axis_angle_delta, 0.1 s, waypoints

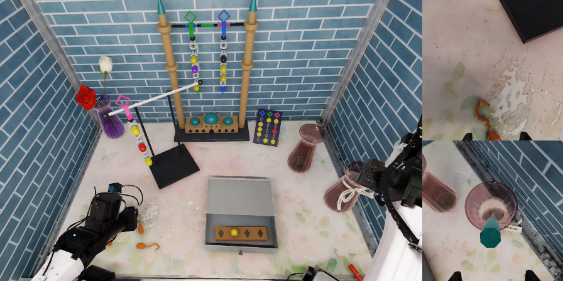R 216 -449 330, 56 -33 -76, -56 -83 -5, 49. L 223 264 107, 64 -5 -77, 7 -99 12, 36. Camera -89 -39 847, 65 3 -76, 1 -100 -3

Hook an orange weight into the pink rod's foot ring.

right position: 0.7 -0.4 -0.9; rotation: 0.29 0.60 0.75 2.2; gripper: 5.0
left position: -1.7 -0.1 -1.2; rotation: 0.03 0.82 0.57 13.0; gripper: 3.6
